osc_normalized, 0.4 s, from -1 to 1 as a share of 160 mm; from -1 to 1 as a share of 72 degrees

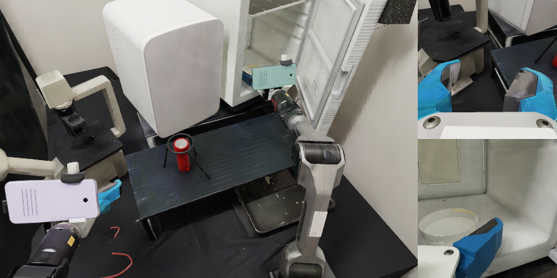R 638 -494 262, 97 -24 -5, -24 -97 4, 115. L 342 145 269, 86 -31 -40, -34 -94 0, 70. Camera -121 37 839, 63 -27 -73, -39 -92 0

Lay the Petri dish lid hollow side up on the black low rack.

[0.083, -0.003, -0.024, 0.000, 0.000, 0.000, -0.71, 0.000, 0.000, 0.000, 0.000, 0.000, 0.000, -0.03]
